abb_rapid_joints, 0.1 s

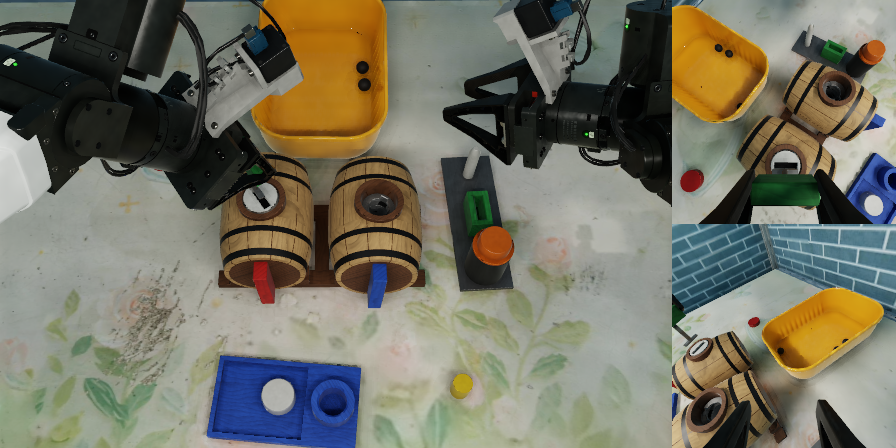R joints 7 103 65 3 -53 -15, 438 -123 173, 40 84 -35, 83 -50 -23, 48. L joints -24 95 81 -43 19 27, 363 85 193, 34 -51 -80, -83 -56 0, 44. Camera 11 4 730, 46 0 -89, 0 -100 0
T_ROB_R: MoveAbsJ [6.5,103.4,65.0,3.4,-52.8,-15.0], vmax, fine, tool0;
T_ROB_R: g_MoveTo 47.6;
T_ROB_L: MoveAbsJ [-23.5,95.1,80.9,-43.2,18.9,26.7], vmax, fine, tool0;
T_ROB_L: g_MoveTo 43.7;

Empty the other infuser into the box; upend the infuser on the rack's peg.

T_ROB_R: g_MoveTo 47.8;
T_ROB_L: MoveAbsJ [-24.0,97.0,84.0,-49.1,21.7,35.9], vmax, fine, tool0;
T_ROB_L: g_MoveTo 0.0;
